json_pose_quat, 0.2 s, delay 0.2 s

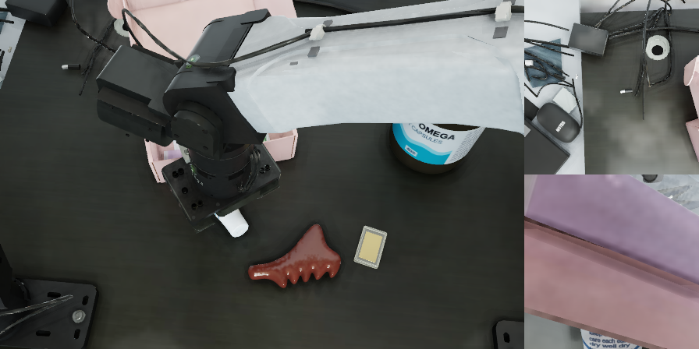R 138 87 26, 8 7 -99, 60 -80 -1, 51. L 274 351 297, 46 -1 -89, 0 -100 1, 92. Camera -98 19 556, 46 4 -89, 9 -100 0
{"right": {"position": [0.138, 0.087, 0.026], "rotation": [0.021, -0.948, -0.314, -0.049], "gripper": 0.051}, "left": {"position": [0.274, 0.351, 0.297], "rotation": [0.005, 0.971, 0.000, 0.237], "gripper": 0.092}}

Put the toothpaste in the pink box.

{"right": {"position": [0.136, 0.081, 0.007], "rotation": [0.008, -0.948, -0.314, -0.041], "gripper": 0.052}, "left": {"rotation": [0.005, 0.971, 0.000, 0.238]}}
